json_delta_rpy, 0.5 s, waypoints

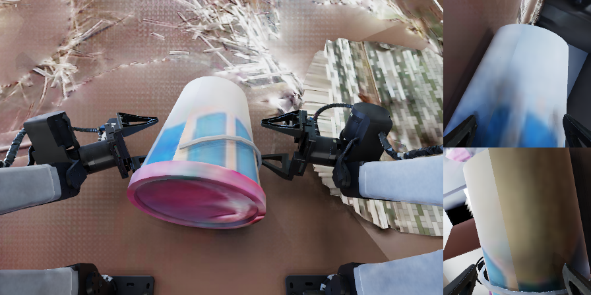R 279 -90 117, 20 98 -6, -36 2 -93, 93. L 293 134 99, 40 -90 -17, 42 2 91, 93. Camera 56 -2 555, 43 0 -90, 0 -100 0

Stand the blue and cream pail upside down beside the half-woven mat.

{"right": {"position": {"x": 22.3, "y": -4.5, "z": -9.1}, "rotation": {"roll": -1.2, "pitch": -7.2, "yaw": -2.9}}, "left": {"position": {"x": 27.0, "y": -3.8, "z": 9.5}, "rotation": {"roll": 1.9, "pitch": -9.1, "yaw": -1.7}}}
